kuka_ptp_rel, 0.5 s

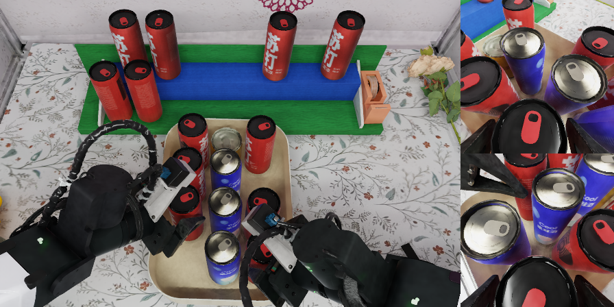R joints 60 57 32 -19 5 6, 159 -52 124, 44 57 -69, 79 -61 0, 76. L joints -37 63 29 -2 11 8, 240 80 124, 51 -63 -58, -78 -63 0, 75. Camera -5 8 700, 52 -1 -86, 0 -100 1

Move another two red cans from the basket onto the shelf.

R: PTP_REL {A1 -0.14, A2 0.00, A3 0.04, A4 0.10, A5 -0.09, A6 0.33}
R: GRIP(15.6)
L: PTP_REL {A1 -0.05, A2 0.02, A3 0.04, A4 0.06, A5 0.01, A6 -0.11}
L: GRIP(16.3)
